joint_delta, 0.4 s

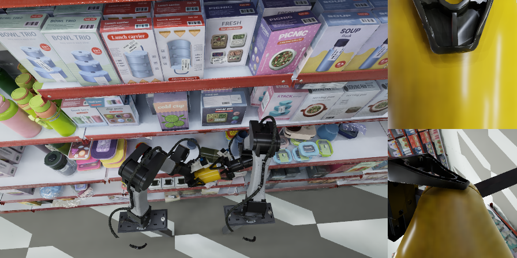R joints -8 132 50 -56 -66 -35, 202 -103 184, -18 94 -28, -21 -31 -93, 93. L joints -34 109 34 9 43 34, 190 -38 168, -14 -73 -67, -95 -8 29, 81. Camera -119 -1 1181, 50 -1 -87, -5 -100 -2

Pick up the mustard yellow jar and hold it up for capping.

R499503503498499497467 L500500500498497498483
